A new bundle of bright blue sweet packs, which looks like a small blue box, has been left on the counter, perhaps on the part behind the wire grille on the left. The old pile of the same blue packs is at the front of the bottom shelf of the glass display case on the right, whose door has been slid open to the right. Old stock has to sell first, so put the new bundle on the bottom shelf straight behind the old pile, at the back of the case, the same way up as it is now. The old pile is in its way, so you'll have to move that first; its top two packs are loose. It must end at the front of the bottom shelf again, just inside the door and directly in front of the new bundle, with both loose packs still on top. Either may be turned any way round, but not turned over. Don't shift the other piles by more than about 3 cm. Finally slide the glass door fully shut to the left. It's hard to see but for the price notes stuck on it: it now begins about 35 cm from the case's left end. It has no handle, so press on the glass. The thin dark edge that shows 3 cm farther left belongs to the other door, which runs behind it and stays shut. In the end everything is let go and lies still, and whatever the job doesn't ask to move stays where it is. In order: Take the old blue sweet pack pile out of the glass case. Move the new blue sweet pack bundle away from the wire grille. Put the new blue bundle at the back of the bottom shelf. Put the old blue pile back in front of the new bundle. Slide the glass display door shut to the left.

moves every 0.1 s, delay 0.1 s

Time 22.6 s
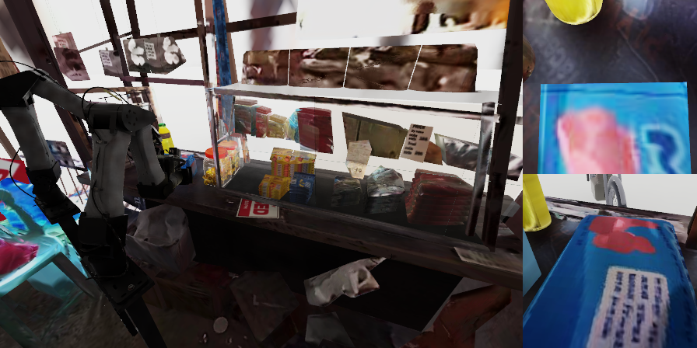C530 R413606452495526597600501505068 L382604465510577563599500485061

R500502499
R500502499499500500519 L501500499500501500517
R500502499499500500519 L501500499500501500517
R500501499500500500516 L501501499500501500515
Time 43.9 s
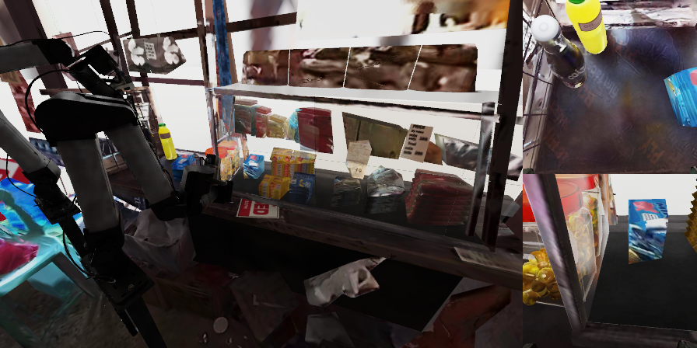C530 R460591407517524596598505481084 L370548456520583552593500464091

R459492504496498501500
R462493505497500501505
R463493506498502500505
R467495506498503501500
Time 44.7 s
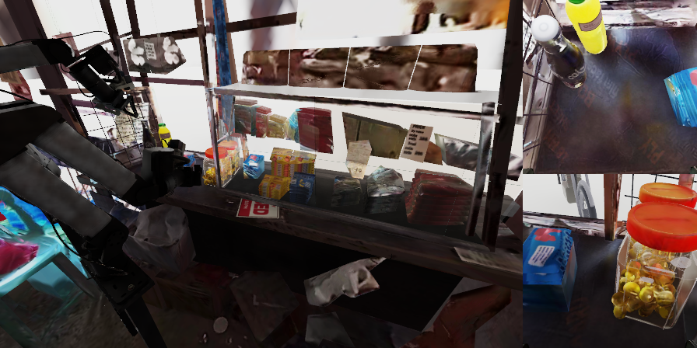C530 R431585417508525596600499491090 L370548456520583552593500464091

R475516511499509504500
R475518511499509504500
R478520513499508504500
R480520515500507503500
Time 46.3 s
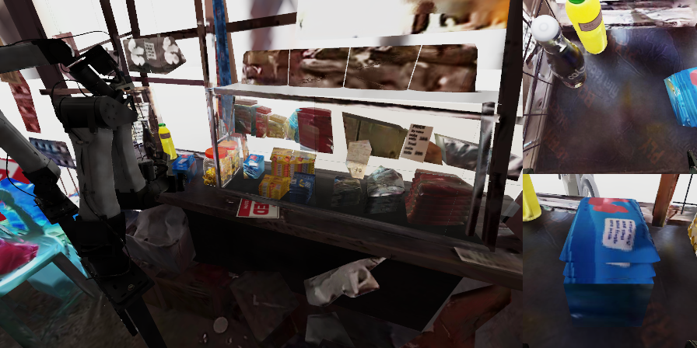C530 R412603434511527596599498489090 L370548456520583552593500464091

R499508503
R499506502499500502500
R500504501
hold
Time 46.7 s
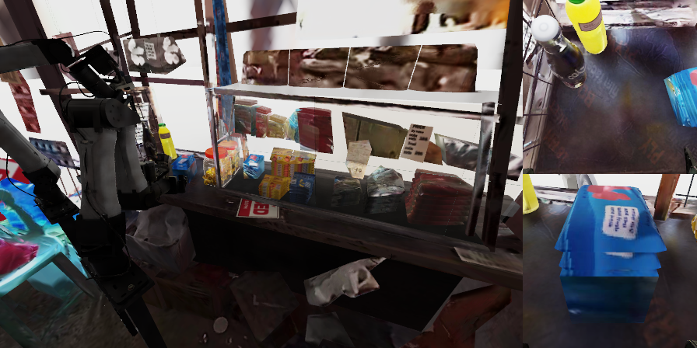C530 R412605434511528595599498489090 L370548456520583552593500464091

hold
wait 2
R500504507499500502500
R500507514498500501500
R501508520
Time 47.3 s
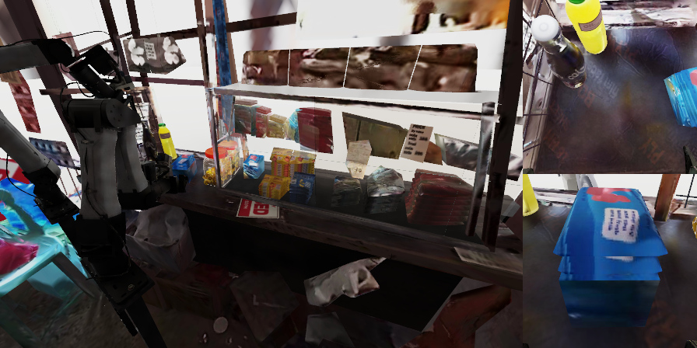C530 R412606437511529595599499489090 L370548456520583552593500464091

R502507522
R502504522
R503504520
R503503513
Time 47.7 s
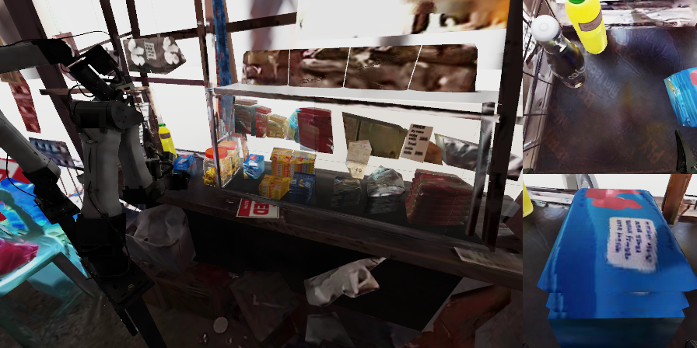C530 R412607445511529595599499489090 L370548456520583552593500464091

R502502510
R502502509500499501500
R502501510
R502502509
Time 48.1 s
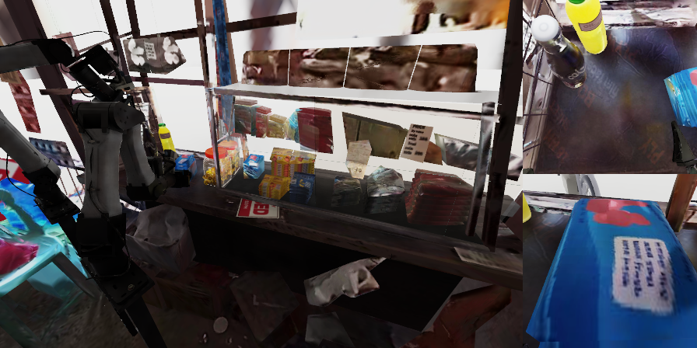C530 R412607448510528595599499490090 L370548456520583552593500464091

R503501506
R503500505
R504500506500500501500
R504498507
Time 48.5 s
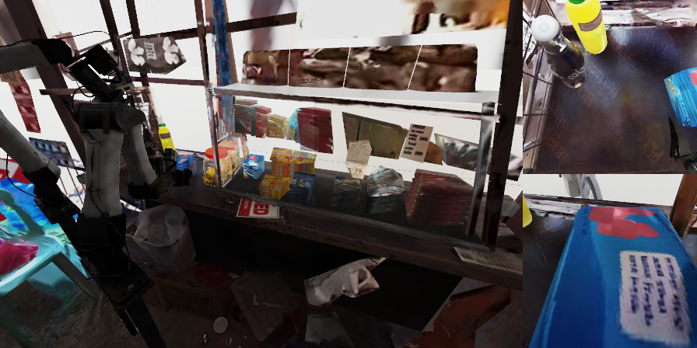C530 R412606451510528596599500490090 L370548456520583552593500464091

R504499505
R504501502
R504503500
R504503500
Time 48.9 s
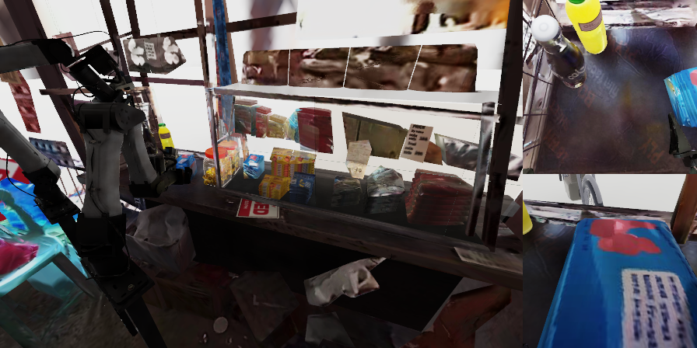C530 R412606452510527596599500490090 L370548456520583552593500464091

R504503500
R504503500
R503502500
R502501500
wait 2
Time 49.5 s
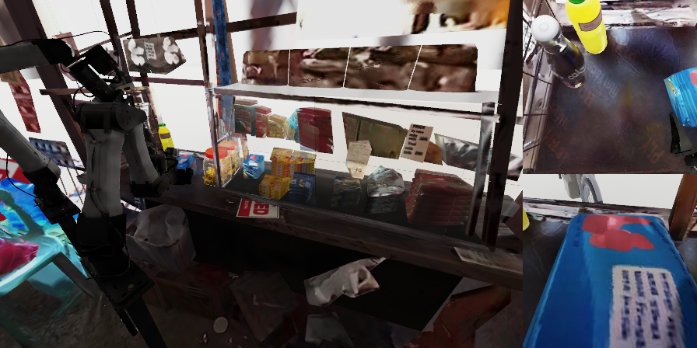C530 R413606452510528596599501490090 L370548456520583552593500464091

hold
hold
R500500500501500500460
R500500500501500500460
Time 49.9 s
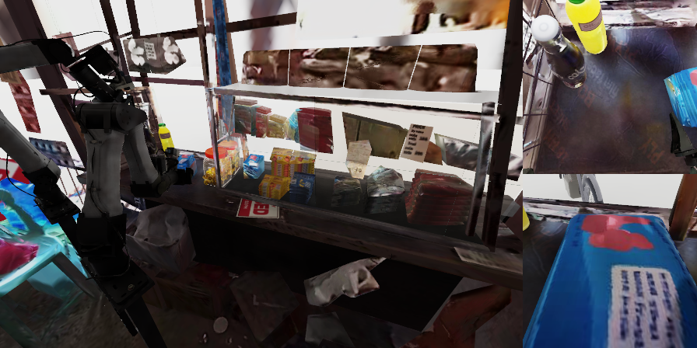C530 R413606452510528596599501490070 L370548456520583552593500464091

R500500500501500500460
R499500500501500499460
R499500500500500499460
R499500500500500500460
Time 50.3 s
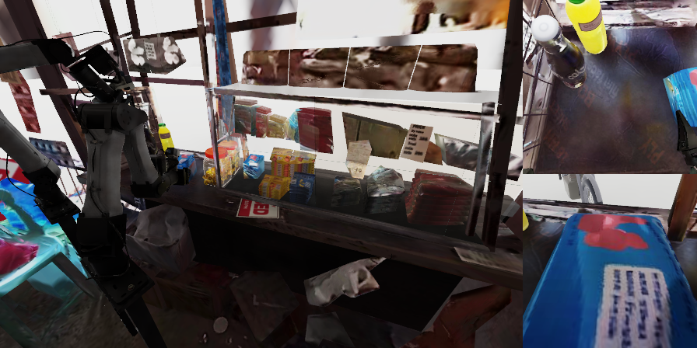C530 R413606452510527596599501490064 L370548456520583552593500464091

R499484488499500500490
R498468477497499500490
R497454460499497500490
R497444453505496499490
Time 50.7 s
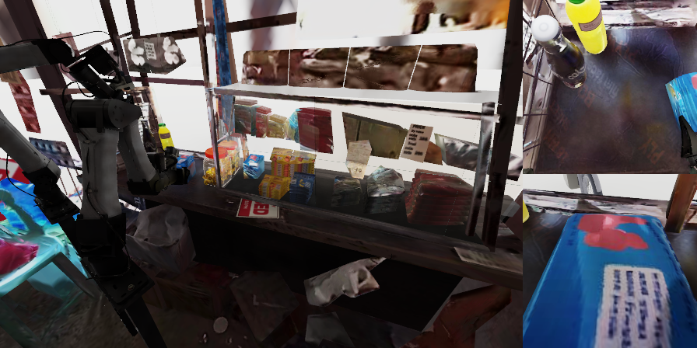C530 R413603445509535593600500490064 L370548456520583552593500464091

R498451454507495499490
R499465456504495499490
R499477458501495499490
R502479458501494499490
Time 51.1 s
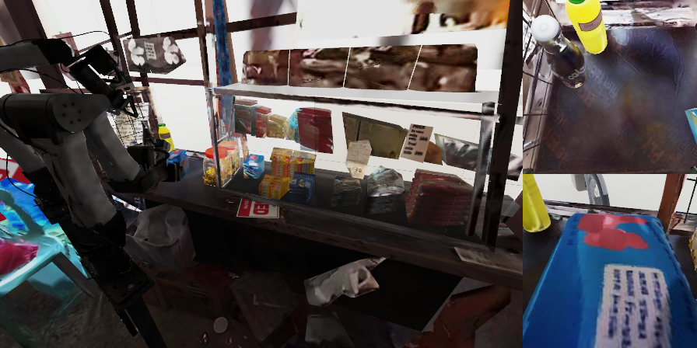C530 R413593430505535594600502494064 L370548456520583552593500464091

R505476459504493499490
R506476463505492499490
R508476466506491498490
R510474468507491497490
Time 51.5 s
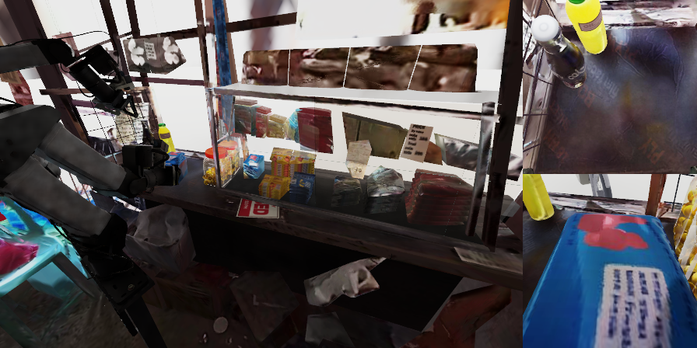C530 R418587417503535594600504496064 L370548456520583552593500464091

R510473471508490497490
R511473473509490495490
R512474474508490494490
R513473475509490493490
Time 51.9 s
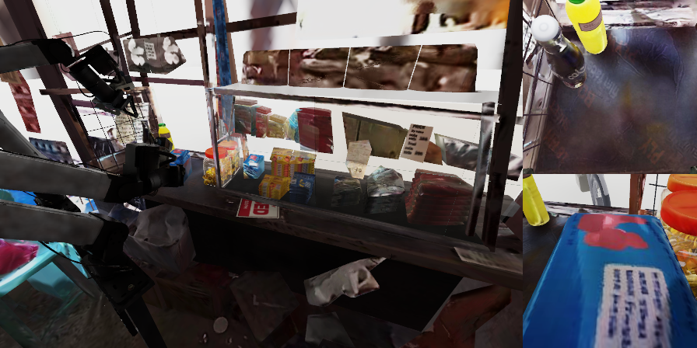C530 R427582407503532595600504495064 L370548456520583552593500464091

R517475479509490493490
R520476482509491492490
R522479483507492492490
R524484485507494491490
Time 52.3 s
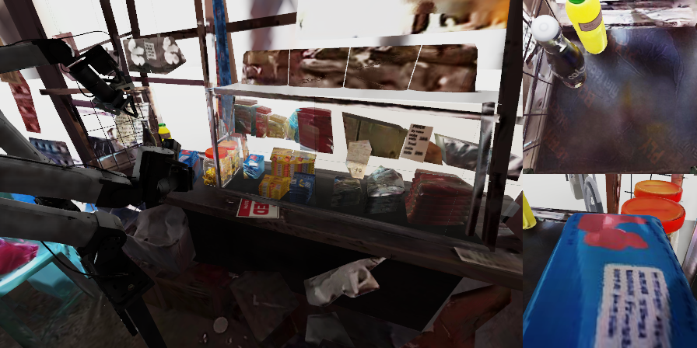C530 R438579399505528596600504494064 L370548456520583552593500464091

R527484487507495489490
R529484489508497488490
R531486491507498488490
R533490492507499490490
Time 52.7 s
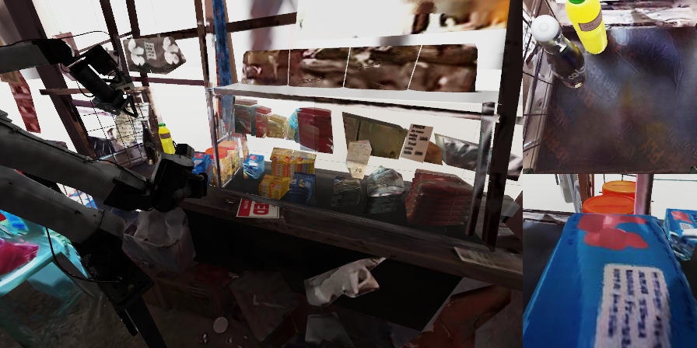C530 R450580394510525596599500490064 L370548456520583552593500464091

R534494492506500493490
R535495498506503494490
R535495505507504494490
R537497509507506497490
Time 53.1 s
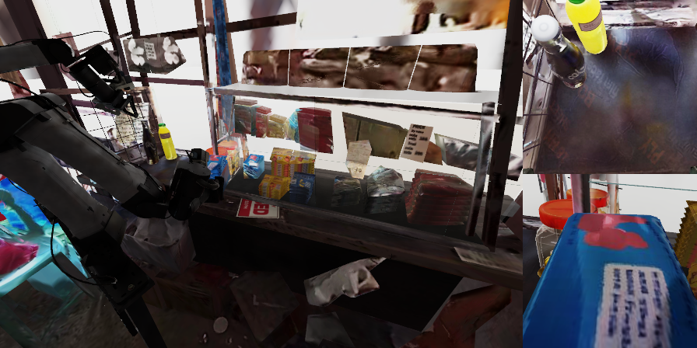C530 R463581393517518597598491484064 L370548456520583552593500464091

R531506518507507503490
R525511527506508506490
R520516533506507508490
R517515535505507508490
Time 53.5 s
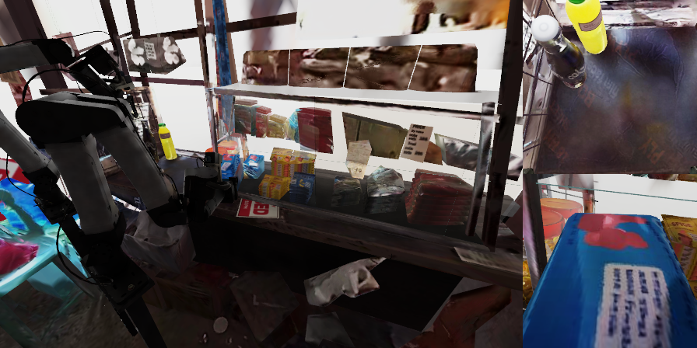C530 R472585400521511597598493479064 L370548456520583552593500464091

R517512533504507507490
R514507530503507505490
R513503525503506503490
R511499518503505501490
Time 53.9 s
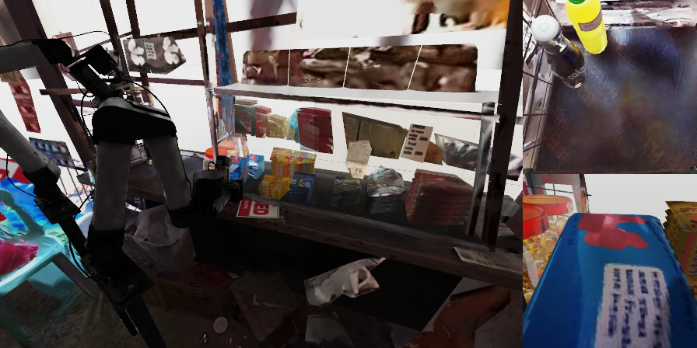C530 R475591410524511597597500476064 L370548456520583552593500464091

R508498515502504499490
R505497514502502498490
R503496514
R502495513502500498490
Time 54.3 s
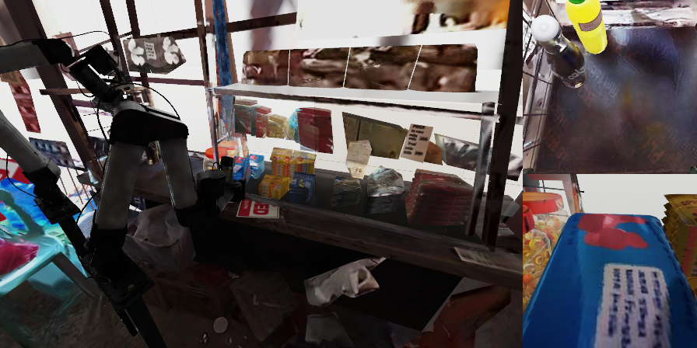C530 R476594414525511596597502475064 L370548456520583552593500464091

R501494512
R501494511502500497490
R502495510
R504495509
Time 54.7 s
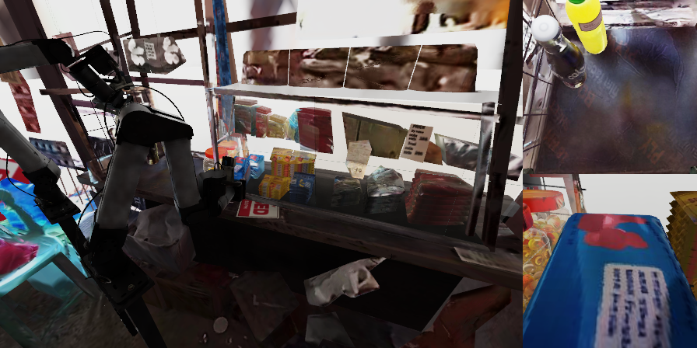C530 R476595416524511596597502476064 L370548456520583552593500464091

R504493507
R503492506502501497490
R502491505502501497490
R501491505502500497490
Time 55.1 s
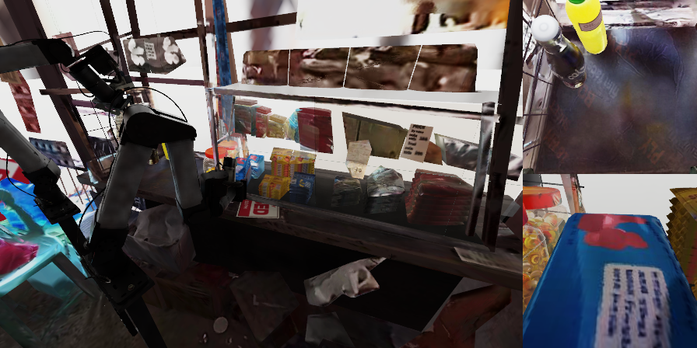C530 R477596417524511596597502475064 L370548456520583552593500464091

R501491505
R501491505
R500492504
R501494502
R501495501
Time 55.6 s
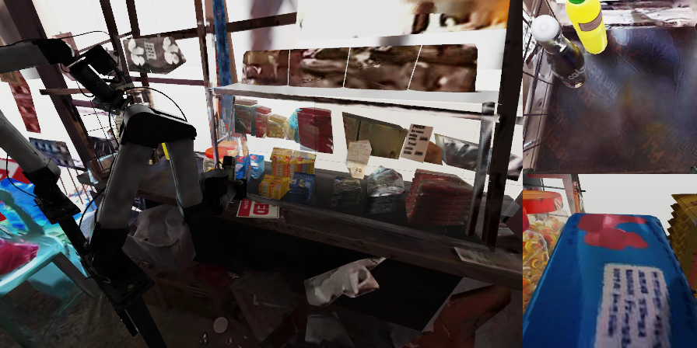C530 R477595418524510597597501476064 L370548456520583552593500464091

R501495500
R500495500
R500496500
R500496500
R500496500
R500496500
R500496500
R500497500
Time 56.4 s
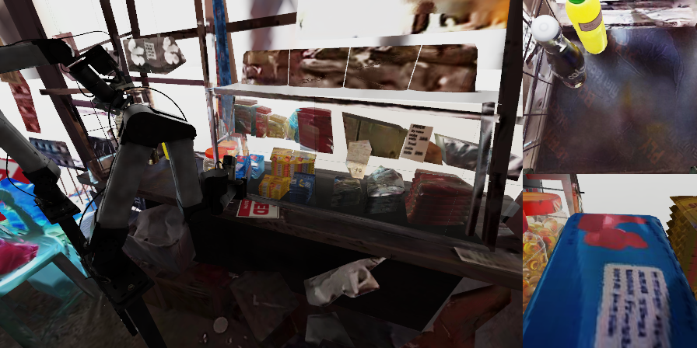C530 R477594418524509597597501475064 L370548456520583552593500464091

hold
hold
hold
R504502506500502501490
R508503513500504501490
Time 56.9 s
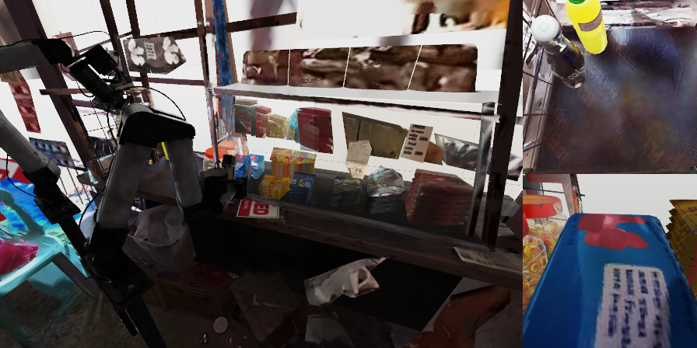C530 R477593418525509597597500475064 L370548456520583552593500464091

R509509518499504501490
R509518519497504502490
R507528515493504504490
R505534511489504505490
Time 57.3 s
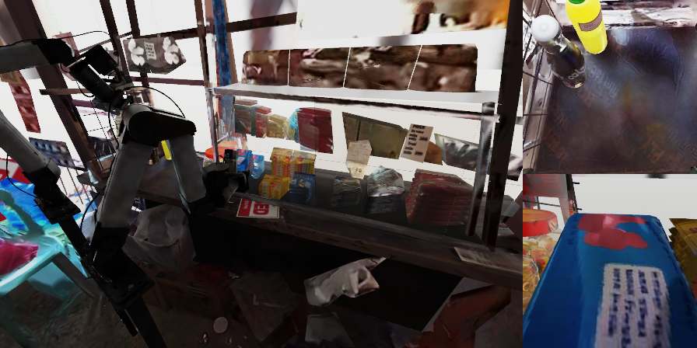C530 R479592425526507596596499474064 L370548456520583552593500464091

R504526506489503503490
R504517504489502500490
R504510503491502499490
R504501503494502497490
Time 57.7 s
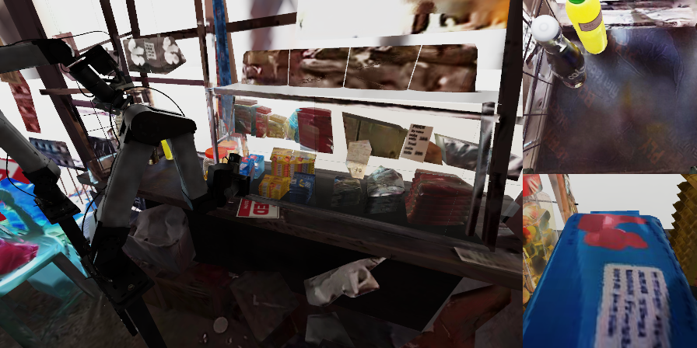C530 R480600426528521594596502471064 L370548456520583552593500464091

R504501503496501496490
R502507502496500498490
R501512501496500500490
R500513501497500500490
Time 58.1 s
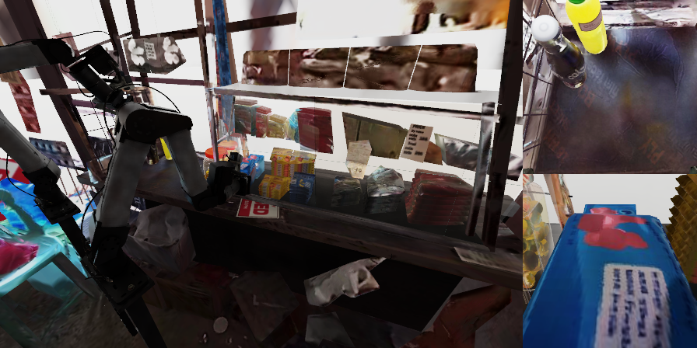C530 R480600427529523593595500470064 L370548456520583552593500464091

R500515501497500501490
R499519500496500502490
R499520500496499502490
R499521500496499502490
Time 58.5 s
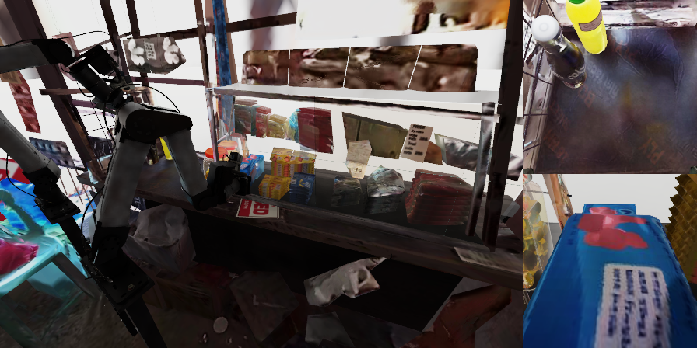C530 R480600427529523593595500470064 L370548456520583552593500464091

R499521500496499502490
R498519500496499502490
R498517500496499502490
R498517500496499501490
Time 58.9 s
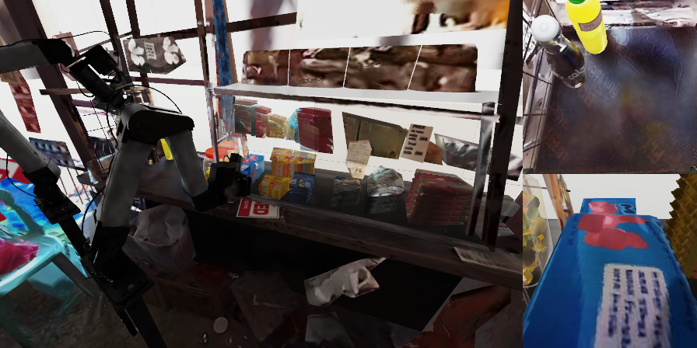C530 R481601427529524593595500470064 L370548456520583552593500464091

R498516500496499501490
R498517500497499501490
R498514499497499502490
R499509499
R499504500
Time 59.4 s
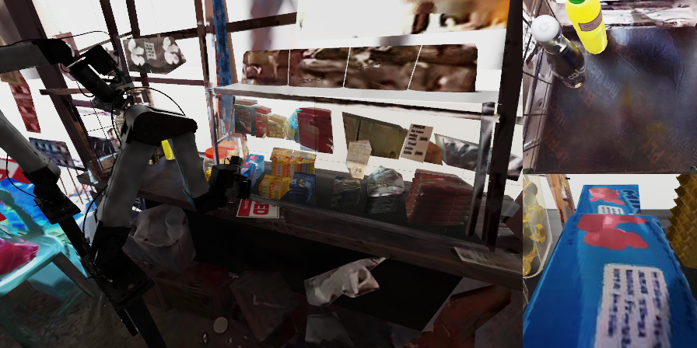C530 R480604427529526592595501470064 L370548456520583552593500464091

R499504499
R499504499
R499504499
R499504499
R499504499
R499504499
R499504499
R499503499
R499503499
R499503499499501500517
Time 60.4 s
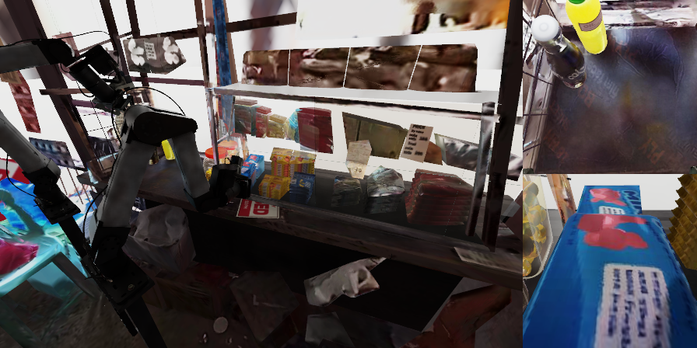C530 R480604428528526592596500471064 L370548456520583552593500464091

R499503499499501500517
R499503499499500500515
R499504498
R499504498
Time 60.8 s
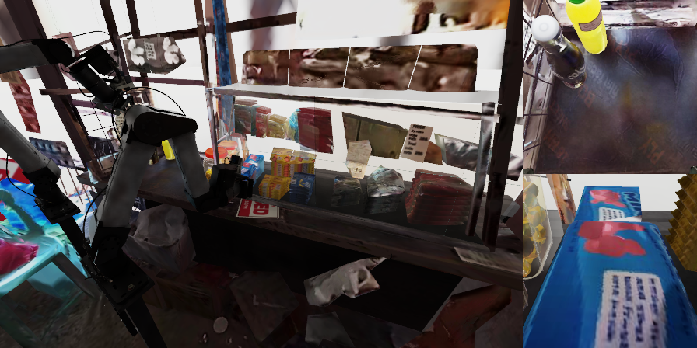C530 R480604428528526592596500471080 L370548456520583552593500464091

R499504498
R491491481502498499500
R484479465505496497500
R481479456504495498500
R486476459504494498500
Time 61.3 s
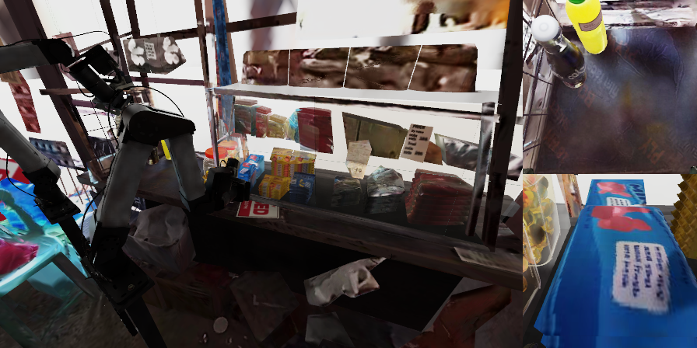C530 R476605419527528592596501472080 L370548456520583552593500464091

R497467465506494497500
R504463465507494497500
R508462466508494496500
R514467470507494497500
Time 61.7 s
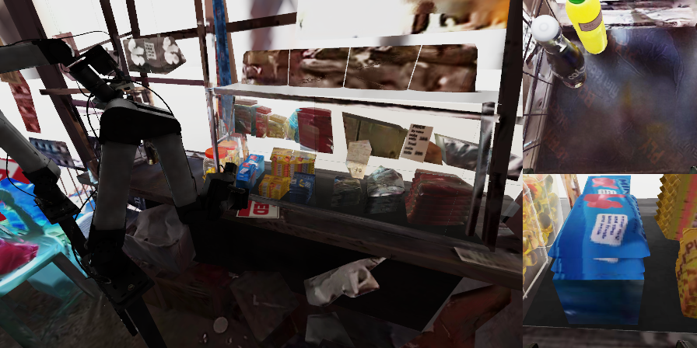C530 R479600406525526593596502473080 L370548456520583552593500464091

R520473473506493498500
R529473476507494496500
R536467481508494493500
R537472484507494494500
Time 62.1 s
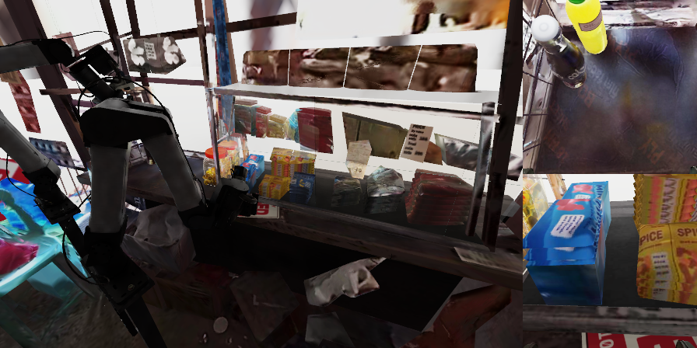C530 R488597397523524594597506475080 L370548456520583552593500464091

R537476485506494496500
R538476484506494495500
R539475483506494494500
R538474483506494494500
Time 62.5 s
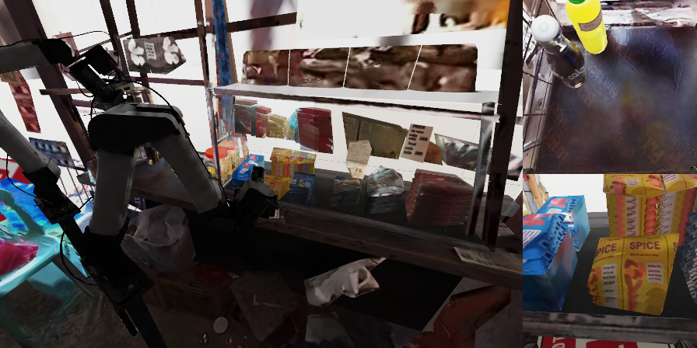C530 R501595393520522596597507478080 L370548456520583552593500464091

R538475482506494494493
R539474482506494494493
R539475482506495494500
R539475482507495494476
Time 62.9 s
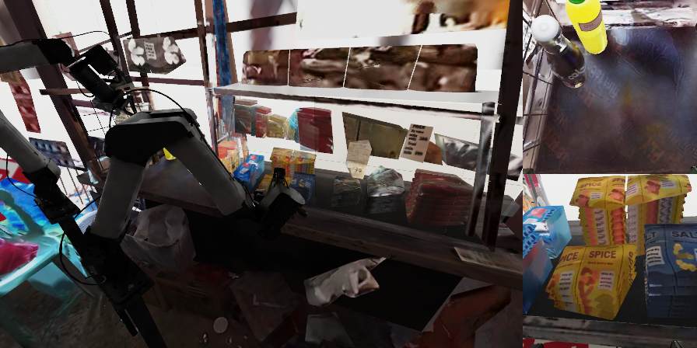C530 R514592388517519597598508481074 L370548456520583552593500464091

R539476482507495494476
R539478481506494496489
R540478481506494496464
R541476482507495492464
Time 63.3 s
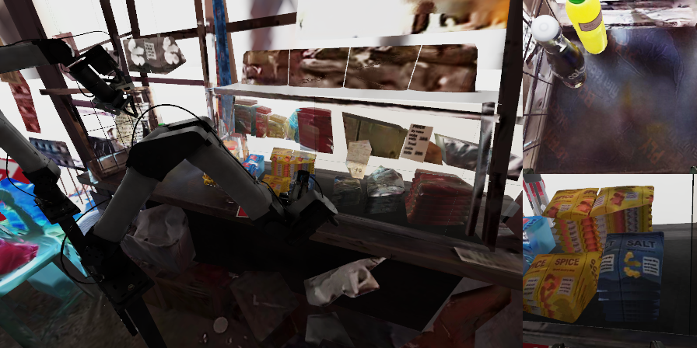C530 R528591383513515598598511485031 L370548456520583552593500464091

R541475482507495491484
R537475493507494494486
R535473503506494491486
R530472510506495493500
